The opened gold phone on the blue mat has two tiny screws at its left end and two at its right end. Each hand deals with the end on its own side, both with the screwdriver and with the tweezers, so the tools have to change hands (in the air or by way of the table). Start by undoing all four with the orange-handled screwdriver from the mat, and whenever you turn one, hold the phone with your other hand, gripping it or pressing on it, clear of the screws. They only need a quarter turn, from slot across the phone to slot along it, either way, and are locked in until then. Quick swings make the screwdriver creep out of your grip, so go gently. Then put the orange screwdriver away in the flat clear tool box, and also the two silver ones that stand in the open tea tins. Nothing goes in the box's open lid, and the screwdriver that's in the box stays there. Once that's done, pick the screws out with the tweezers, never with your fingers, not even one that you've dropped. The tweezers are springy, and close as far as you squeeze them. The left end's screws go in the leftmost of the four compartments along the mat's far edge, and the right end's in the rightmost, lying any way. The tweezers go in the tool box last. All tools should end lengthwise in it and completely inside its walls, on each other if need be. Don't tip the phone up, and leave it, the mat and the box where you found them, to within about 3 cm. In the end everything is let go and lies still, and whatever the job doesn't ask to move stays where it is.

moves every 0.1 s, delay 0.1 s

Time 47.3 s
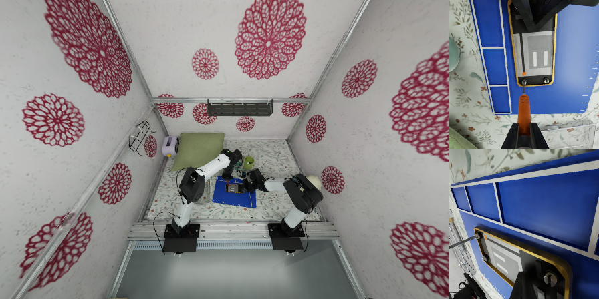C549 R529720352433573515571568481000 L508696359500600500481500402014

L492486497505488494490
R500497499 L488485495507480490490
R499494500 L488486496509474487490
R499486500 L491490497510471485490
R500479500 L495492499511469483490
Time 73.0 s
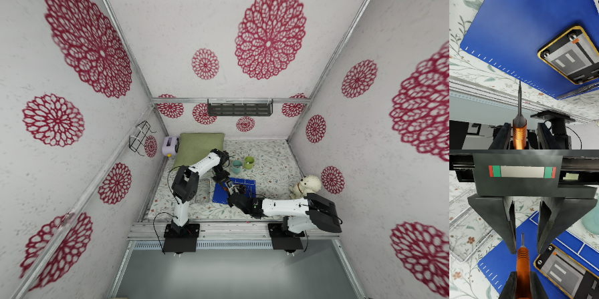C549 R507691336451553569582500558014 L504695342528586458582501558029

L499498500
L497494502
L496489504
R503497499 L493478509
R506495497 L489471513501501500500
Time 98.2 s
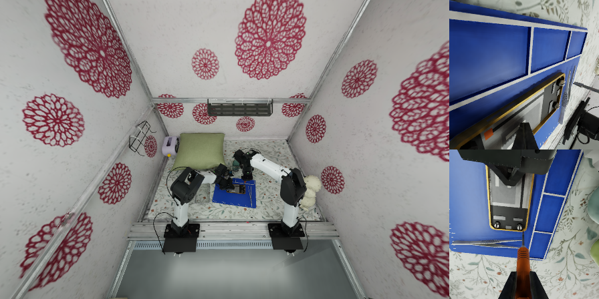C549 R539695357505600500499500600014 L522719352571570491569428492000

R500490498 L498504498
R499490499 L498504498
R498490500 L498504498
R497490500 L498504498
R497491500 L498504498
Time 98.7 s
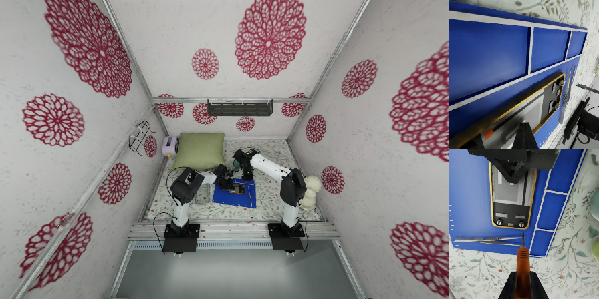C549 R539694357505600499499501600014 L522719352571570491569428492000

R498494499 L498504498
R499496499 L498504498
R499497499 L498504498
R499497499 L498504498
R498497499 L498504498
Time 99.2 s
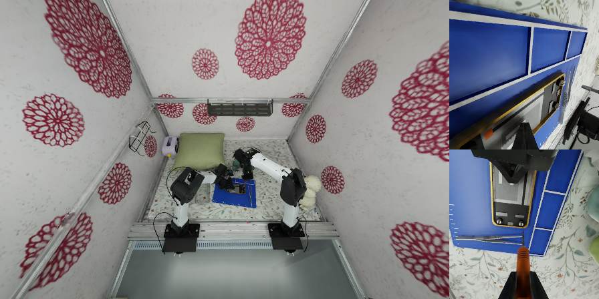C549 R539693357505600499498501600014 L522719352571570491569428492000

R498497500 L498504498
L498504498
L498504498
L498504498
L498504498
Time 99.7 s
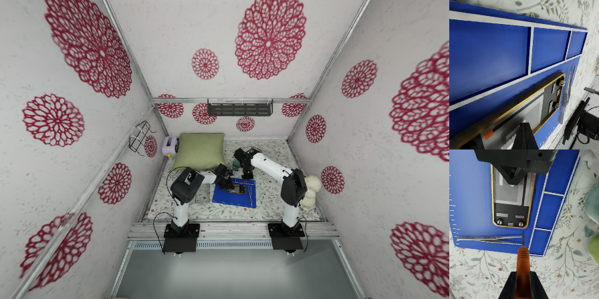C549 R539692357504600499498501600014 L522719352571570491569428492000

L498504498
L498504498
L498504498
L498504498
L498504498
L498504498
L498503498
L499501499
L500498499
L500491499
L501484500
L497477501
L493470501
L483460501502501500514
L476451503503501498505
L484453505505502496500
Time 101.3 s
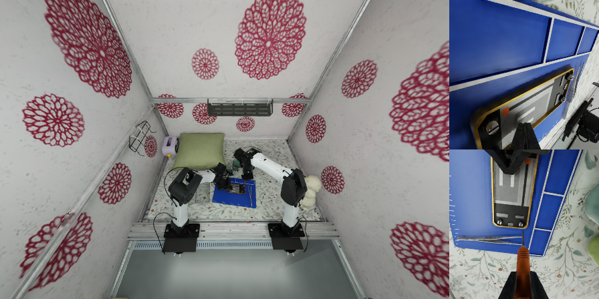C549 R539692357504600499498501600014 L516718351566574489574433498005

R498500500500502500490 L485451506507502497500
R495499500500504501490 L485450505507503498508
R493498500501505502490 L480445505508502499509
R488497498501508503490 L477441509509501500518
R484496498501511504490 L475441508509500502513
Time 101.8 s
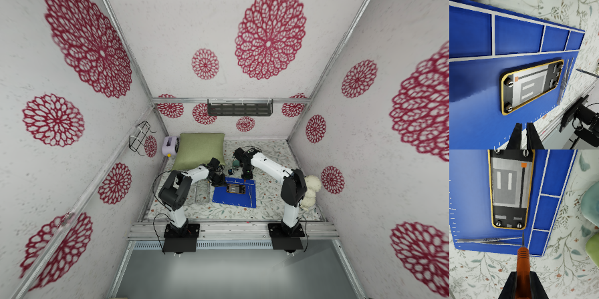C549 R537691357503600500501500600014 L506707353564576492577436499011

R479494499502514506490 L475443506509500504506
R484496500501512505490 L483455502507501503500
R484497499501513505490 L480457501507500503510
R481496500501515506490 L476458503507500504510
R476494501502516507490 L471453506509499505506
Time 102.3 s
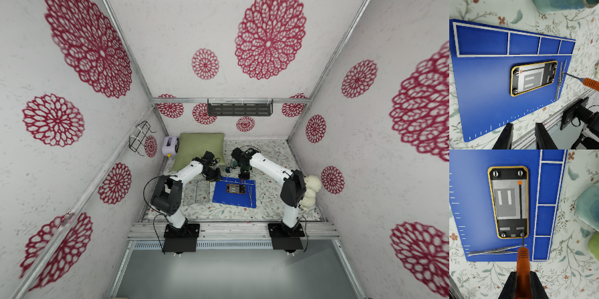C549 R532689356498600502514498599014 L497695356558582498582442498027

R473494501503517508490 L466453508511498506500
R473495502503518508490 L463458507511499507500
R474496502502519508490 L459464506510498507500
R473497503503519508490 L458468506510498508500
R472498503503519508490 L459469506511499508500
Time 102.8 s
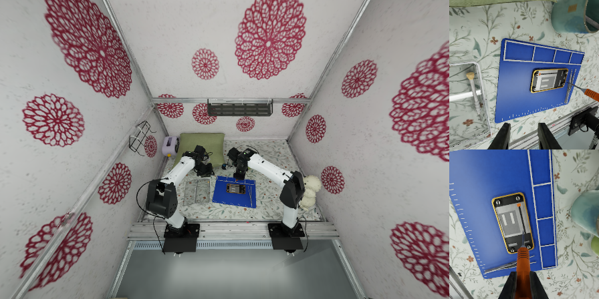C549 R524685355491599507532496595014 L481687361548588506588452502030

R472501503503519508490 L459468507512499508500
R479502504502514506490 L473470505511501505500
R478504506503515506490 L473470506511501506500
R476506507503516507490 L470470507512501507500
R472508506504517507490 L463469510513499508500
